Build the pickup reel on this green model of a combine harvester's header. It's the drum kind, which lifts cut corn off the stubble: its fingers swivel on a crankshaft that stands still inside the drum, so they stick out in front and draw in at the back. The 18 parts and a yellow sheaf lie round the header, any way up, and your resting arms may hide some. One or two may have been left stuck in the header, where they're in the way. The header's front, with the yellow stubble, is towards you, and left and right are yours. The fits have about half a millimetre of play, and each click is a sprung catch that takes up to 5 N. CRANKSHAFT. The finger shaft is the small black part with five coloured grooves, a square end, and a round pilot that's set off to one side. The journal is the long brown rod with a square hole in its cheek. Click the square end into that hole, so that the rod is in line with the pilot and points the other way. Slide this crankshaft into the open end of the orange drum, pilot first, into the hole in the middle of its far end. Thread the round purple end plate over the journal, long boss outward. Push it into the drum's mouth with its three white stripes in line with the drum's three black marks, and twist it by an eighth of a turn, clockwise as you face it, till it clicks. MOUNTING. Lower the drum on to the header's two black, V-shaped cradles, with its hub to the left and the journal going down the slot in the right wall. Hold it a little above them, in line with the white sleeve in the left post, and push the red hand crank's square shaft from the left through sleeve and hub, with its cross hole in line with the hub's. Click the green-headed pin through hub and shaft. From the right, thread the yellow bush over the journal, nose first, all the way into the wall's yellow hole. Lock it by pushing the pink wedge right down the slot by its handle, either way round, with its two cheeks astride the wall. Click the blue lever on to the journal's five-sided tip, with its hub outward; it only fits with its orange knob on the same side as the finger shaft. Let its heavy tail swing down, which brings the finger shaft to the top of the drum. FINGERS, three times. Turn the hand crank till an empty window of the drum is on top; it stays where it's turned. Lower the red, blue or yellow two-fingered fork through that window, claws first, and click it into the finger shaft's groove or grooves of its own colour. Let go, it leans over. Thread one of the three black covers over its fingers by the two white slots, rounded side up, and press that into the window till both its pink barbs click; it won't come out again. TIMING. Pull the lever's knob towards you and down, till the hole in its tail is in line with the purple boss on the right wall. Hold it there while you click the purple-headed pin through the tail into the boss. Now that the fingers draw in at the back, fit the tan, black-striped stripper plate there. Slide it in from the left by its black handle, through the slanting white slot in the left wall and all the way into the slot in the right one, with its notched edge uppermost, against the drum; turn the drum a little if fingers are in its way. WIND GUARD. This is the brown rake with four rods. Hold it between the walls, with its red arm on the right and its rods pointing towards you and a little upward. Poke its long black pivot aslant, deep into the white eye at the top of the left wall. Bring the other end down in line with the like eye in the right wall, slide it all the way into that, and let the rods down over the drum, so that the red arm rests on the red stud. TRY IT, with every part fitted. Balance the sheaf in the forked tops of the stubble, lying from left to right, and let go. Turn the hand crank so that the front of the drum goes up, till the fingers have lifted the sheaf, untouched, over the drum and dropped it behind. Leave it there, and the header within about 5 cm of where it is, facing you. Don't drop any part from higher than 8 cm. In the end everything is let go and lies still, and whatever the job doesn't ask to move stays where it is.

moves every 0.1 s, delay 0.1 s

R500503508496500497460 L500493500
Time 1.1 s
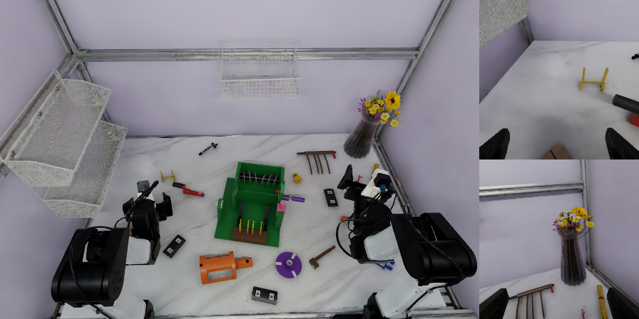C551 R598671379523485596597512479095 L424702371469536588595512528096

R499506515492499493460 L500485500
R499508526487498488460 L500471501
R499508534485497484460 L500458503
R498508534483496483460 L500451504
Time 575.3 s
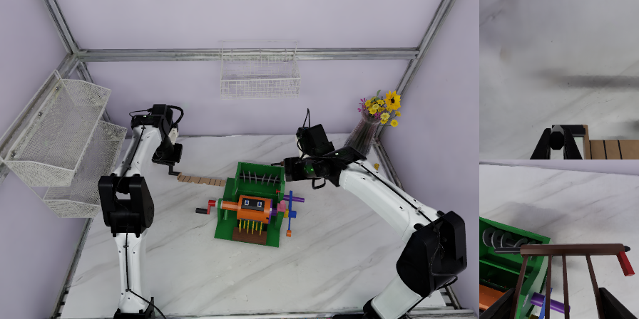C551 R546674380489582556599503516076 L441695400497597523599506487013

R501479491502501500490 L513511487492504497490
R502480491501501500490 L514510487493503497490
R501480490 L515509487493503497490
R501480492 L514509487493503497490
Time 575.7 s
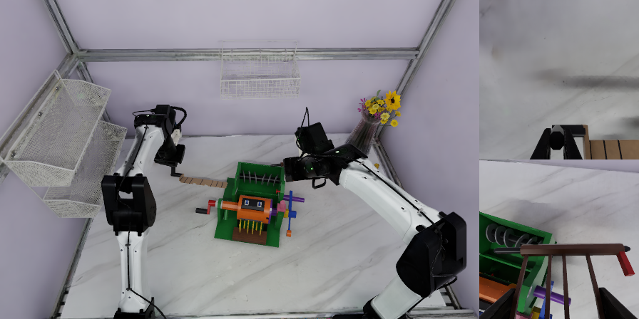C551 R546673379489583554599503516076 L443695400498598522599505485013

R501483494 L511509488493503497490
R503484495503502500490 L508508489494502497490
R503483497504502500490 L507508489494502498490
R503482497504501500490 L507508490494502498490
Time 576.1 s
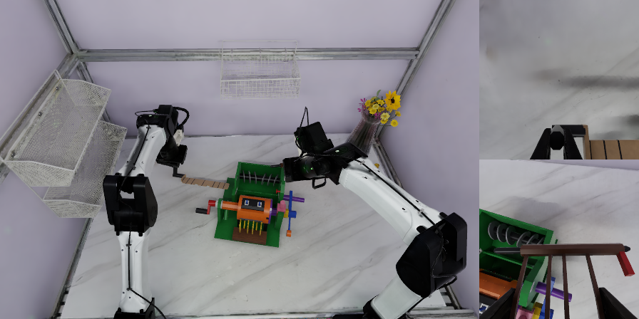C551 R545673378490584553599502516076 L444695399499598521599505484013

R502483498504501500490 L507508490494502498490
R502484498504501500490 L506508491495501498490
R502486498503501501490 L504506494496501498490
R502490498 L502503496
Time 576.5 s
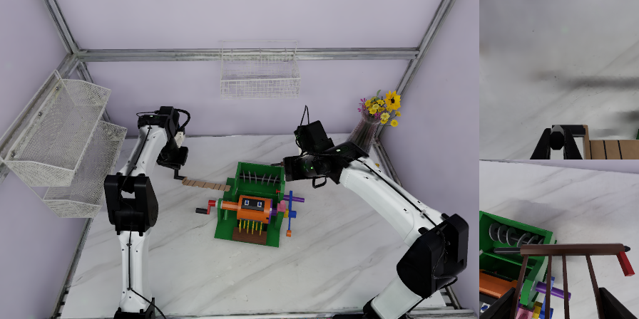C551 R545670378490583555599502515076 L445696397500598518599503483013

R501494499 L501503497
hold
R500502501
R500502501
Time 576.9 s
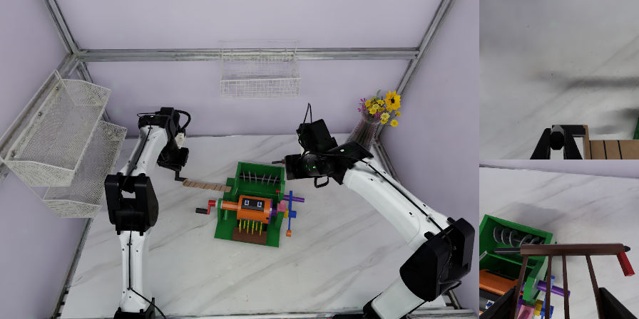C551 R546668377490582556599502515076 L446697396501599515599501483013

R500502501
R500502501
R500502501
R500502501
R500502501
R500502501
R499502501
R499502501
R499502501
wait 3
L501499500501500500507
L502499500
L504498499
L505494500502499501500
L508494499
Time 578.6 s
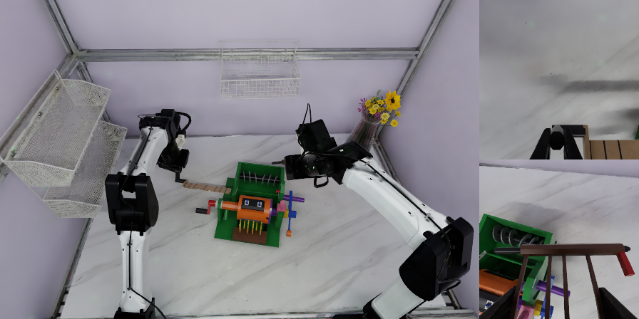C551 R546668377490582556599502515076 L446699396501599515598501483014

L509493499
L507491499503498500500
L507488500503498500500
L508487500503498500500
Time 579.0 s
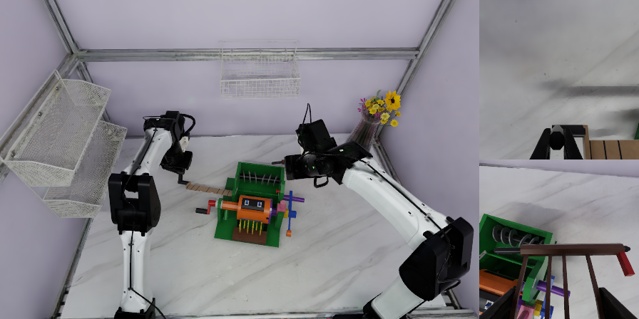C551 R546668377490582556599502515076 L449701395501599514598502482014

L510485500504498500500
L512485500504498499500
L515485499503498498500
L516485498503499498500
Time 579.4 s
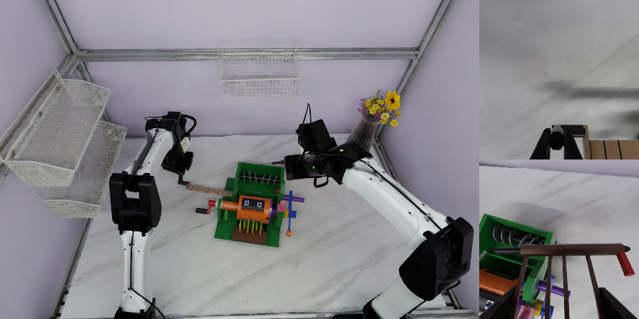C551 R546668377490582556599502515076 L449701395498599514598504482014

L519485498503499497500
L522485497503499497500
L523485497503498496500
L525485496502499496500
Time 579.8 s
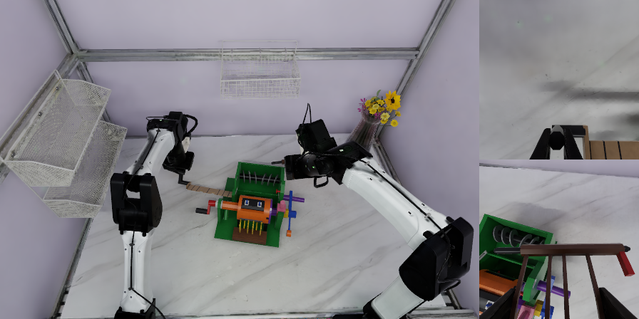C551 R546668377490582556599502515076 L449701396496599515598506482014

L500500500500500500500
hold
hold
L502499500
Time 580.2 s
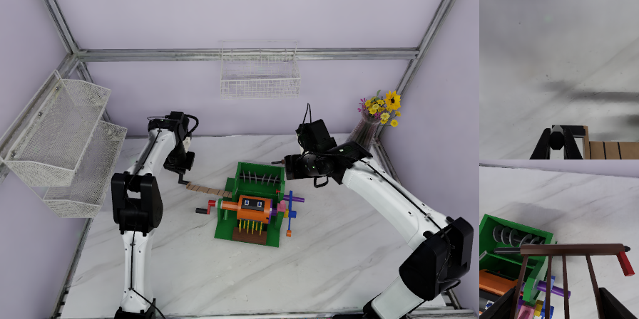C551 R546668377490582556599502515076 L449701396495599515598507482014

L500498500
L498497500
L497494500501499497500
L497490500502498496500
L498487499502497495500
L498483499503497495500
L499483500503497496500
L500483500503498497500
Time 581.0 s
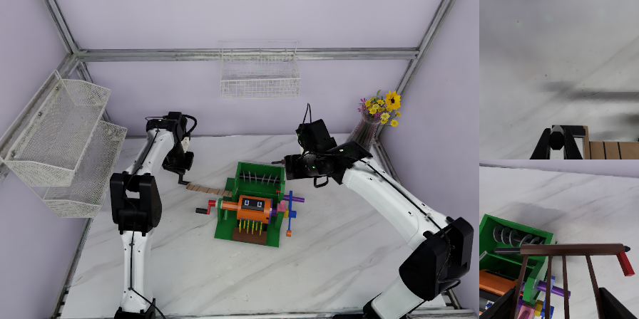C551 R546668377490582556599502515076 L449701396498599514598504483014

L500483499503498498500
L501483499503498498500
L502483499503498498500
L503483499503498498500
L503483499503498498500
L503483499503497498500
L504483499503497498500
L505483499503497498500
L505483499503497498500
L505483499503497498500
L505483499503497498500
L505483499503498498500
L505483500504498498500
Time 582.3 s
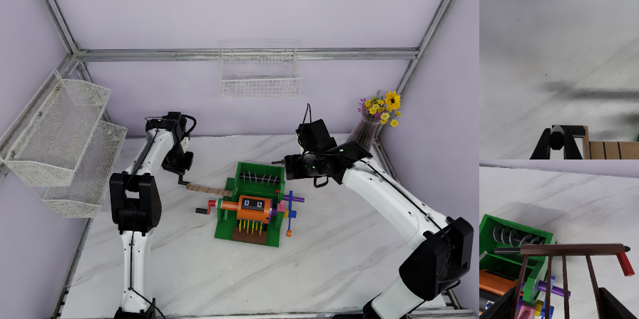C551 R546668377490582556599502515076 L449701395498599514599504484014

L506484500504499498500
L506489500503499498500
L506496500
L506504499
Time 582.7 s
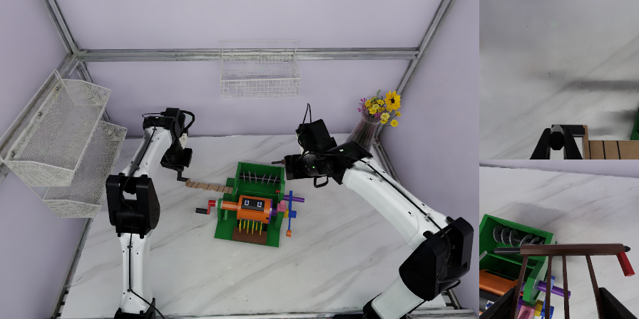C551 R546668377490582556599502515076 L449696396498598518599504486014

L501506500
L501506500
L501505501
L501505501
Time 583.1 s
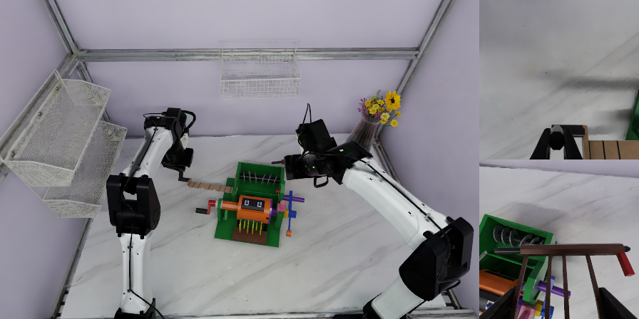C551 R546668377490582556599502515076 L450696395499598518599504487014

L501504501
L500505501499502500500
L500505501
L501506501
L501507501498502500500
L503506501499502500500
L505505500501502500500
L507507500498502500500
L507506500495502501500
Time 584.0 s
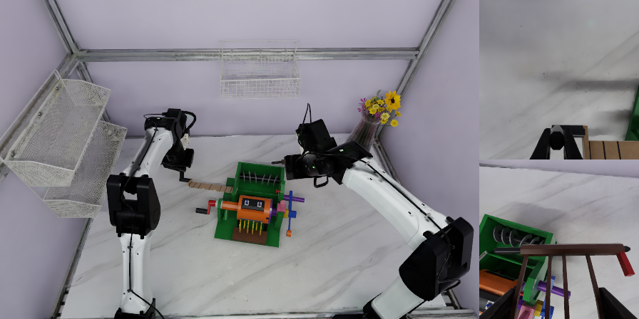C551 R546668377490582556599502515076 L452698395502598517599500485014

L501501501497500504500
L498501500499499504500
L496502498500498503500
L492502499500498504500
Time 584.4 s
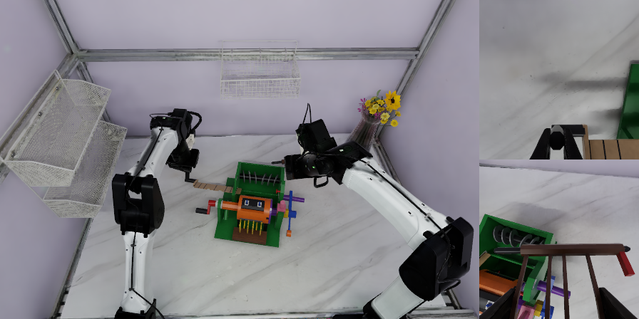C551 R546668377490582556599502515076 L456698395504599515599499483014

L488499500501498505500
L487496501501498506500
L486496500501498506500
L487496501501498506500
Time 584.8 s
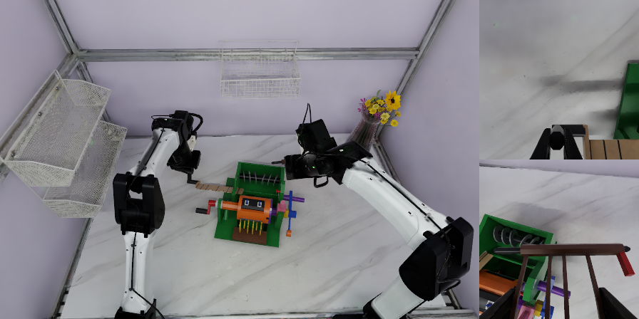C551 R546668377490582556599502515076 L457699395505599515599498483014

L488496500501498506500
L489496500501499505500
L490496500501499505500
L493498500501500504500
L496500500
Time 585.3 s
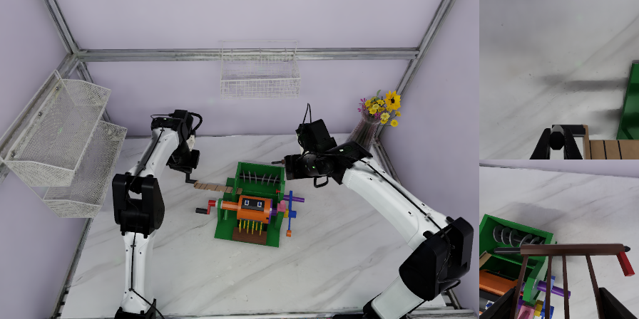C551 R546668377490582556599502515076 L455698395501599516599501484014

L497501500
L498502500
L499502500
L499502500
L499502500
L499502500
L499502500
L499502500
L499502501
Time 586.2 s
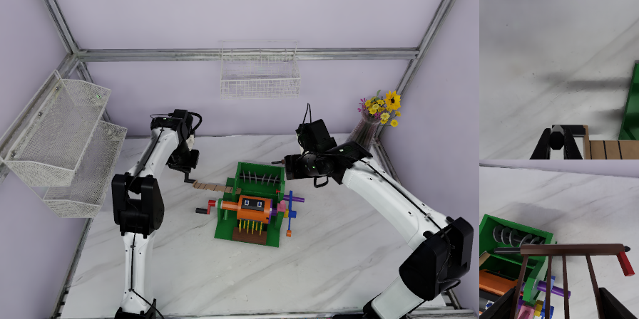C551 R546668377490582556599502515076 L455698395500599516599502484014

hold
L502501500500500500508
L505500500
L507500499
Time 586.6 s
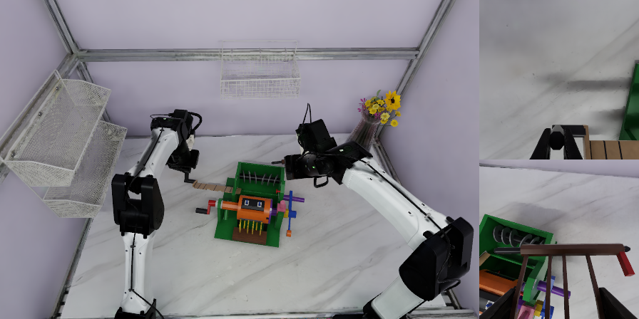C551 R546668377490582556599502515076 L454698395500599516599503484014

L509500499500500499500
L511499499
L512499499
L515499498
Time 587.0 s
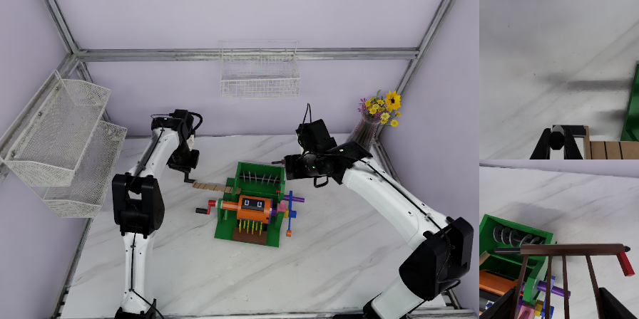C551 R546668377490582556599502515076 L454698395498599517599504484014

L518499497499500497500
L519499497499500496500
L521499497499500496500
L521499496499500495500
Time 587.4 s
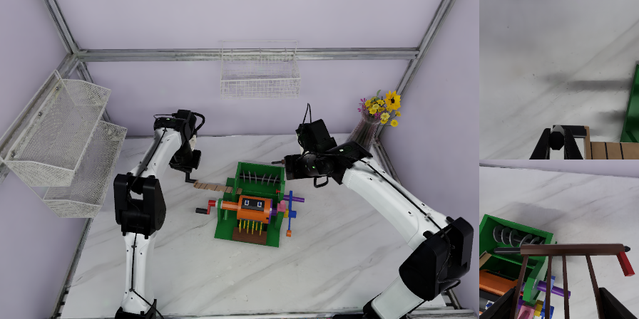C551 R546668377490582556599502515076 L456698395497598517598506484014

L520499496499500495500
L521499496498500495500
L521499496498500495500
L521499496498500495500
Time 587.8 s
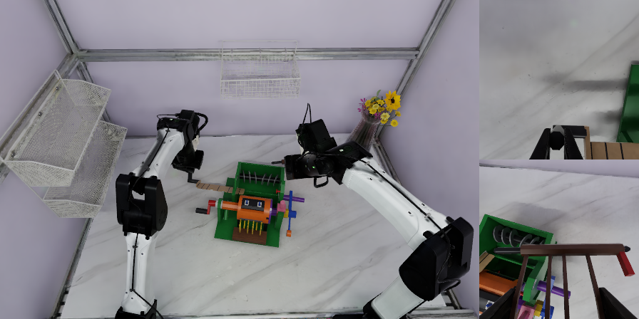C551 R546668377490582556599502515076 L458697395497598518598506483014

L522500495498499495500
L522501495498499495500
L521501495498499495500
L521501495498499495500
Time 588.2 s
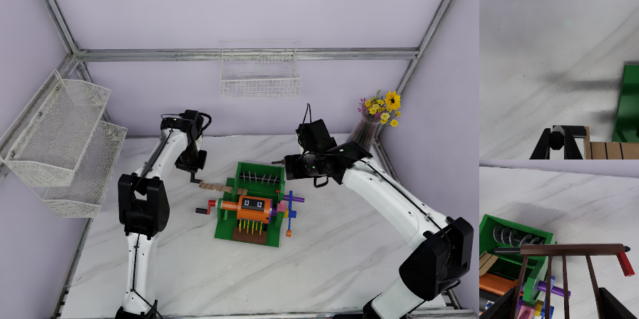C551 R546668377490582556599502515076 L461697394497598518598506483014

L521501495498499495500
L520501495498499495500
L521501495497499495500
L522501495497500494500
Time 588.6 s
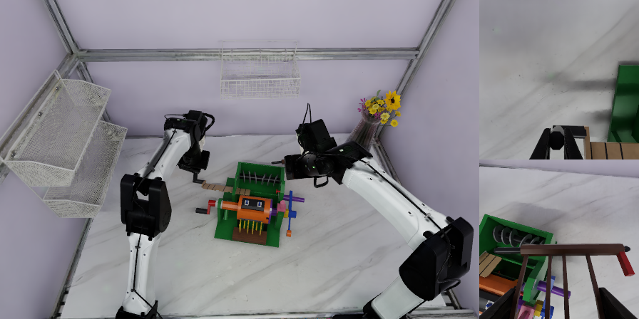C551 R546668377490582556599502515076 L463697394496598518598507483014

L521501495497500494500
L522503495497499494500
L522504495497499494500
L522504495497499494500
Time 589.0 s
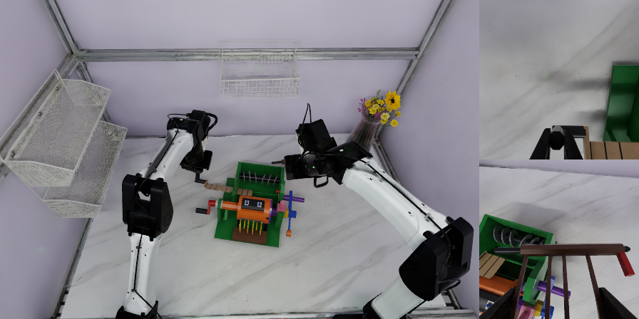C551 R546668377490582556599502515076 L465696394496598519598507483014

L523504495497499494500
L523504495497499494500
L522504496497499495500
L522504496497499495500
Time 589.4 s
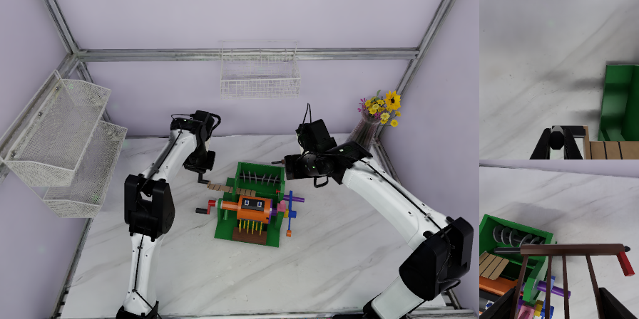C551 R546668377490582556599502515076 L468696393497598519598507483014

L522505496496499495500
L523506496496500494500
L526507495496500493500
L529507495497500492500
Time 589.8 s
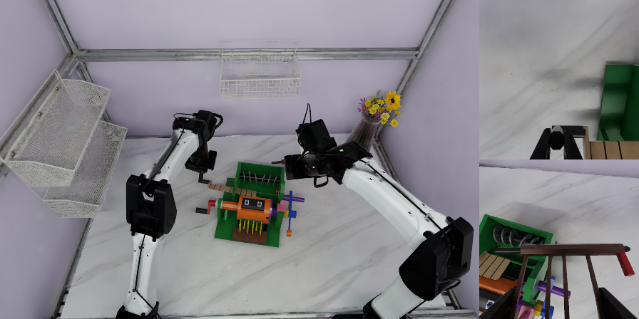C551 R546668377490582556599502515076 L468695393494598519598509484014

L530507495497500492500
L532507495496501492500
L534507495496501492500
L535508495496501491500
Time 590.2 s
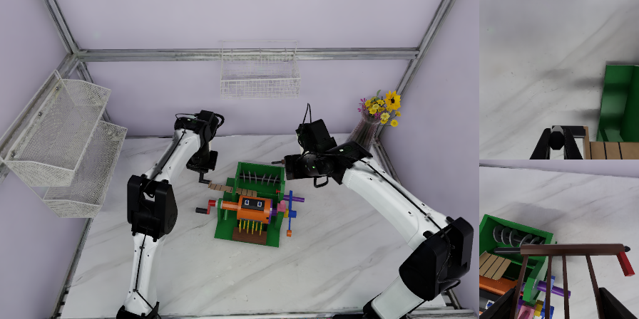C551 R546668377490582556599502515076 L468695393493598519598510485014

L538508494497501491500
L540508494497502490500
L541508494497502490500
L500500500500500500500
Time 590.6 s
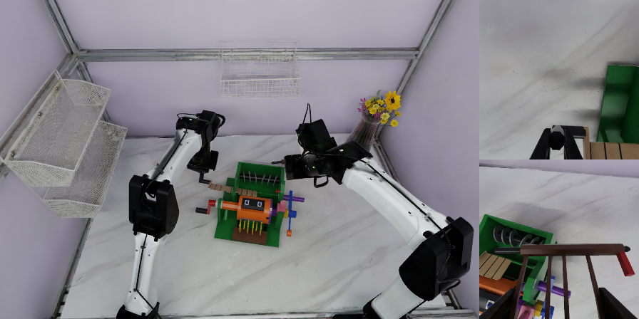C551 R546668377490582556599502515076 L468695393490598519598512487014

hold
L503501499
L505501499
L506502499499501496506
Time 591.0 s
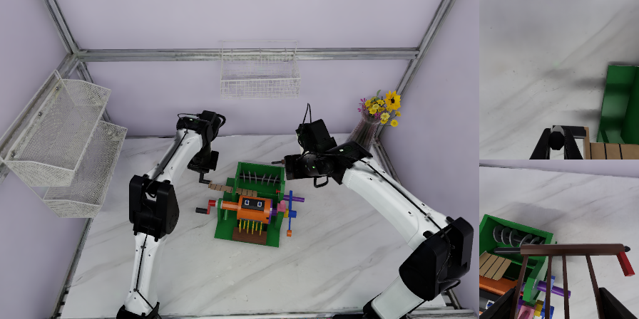C551 R546668377490582556599502515076 L468695393490598519598513486014

L507503499498501493500
L508504498498502490500
L510505498497502488500
L512505497497503486500
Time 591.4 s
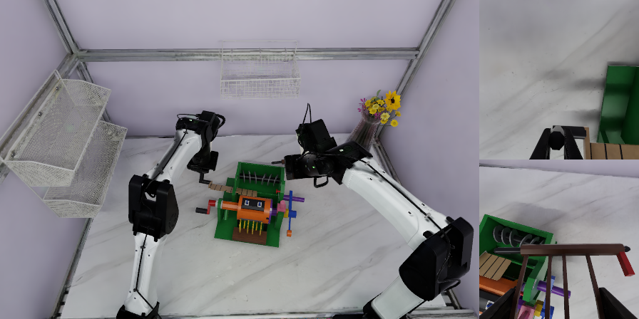C551 R546668377490582556599502515076 L468696393493598519598510486014

L513504497497503485500
L517502496497503487500
L520499495498502489500
L519497495498502491500
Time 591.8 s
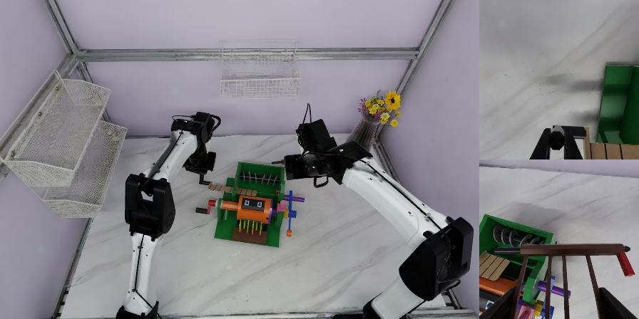C551 R546668377490582556599502515076 L468698393498598518599505485014

L520497495498501492500
L523497495498501492500
L524497495498501492500
L527497494498501492500
L527497494498501492500
L526498494497501492500
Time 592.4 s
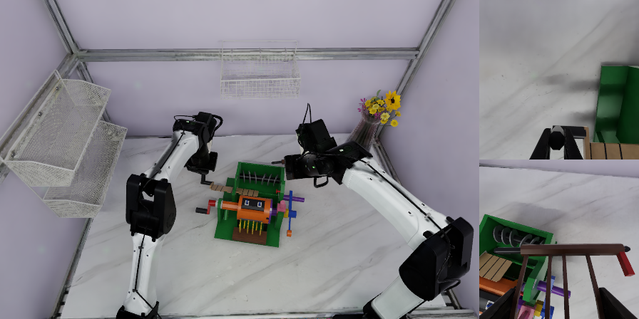C551 R546668377490582556599502515076 L470698393498598519599505484014

L526498493497501492500
L526499493497500492500
L524500493496500492500
L526500493497500492500
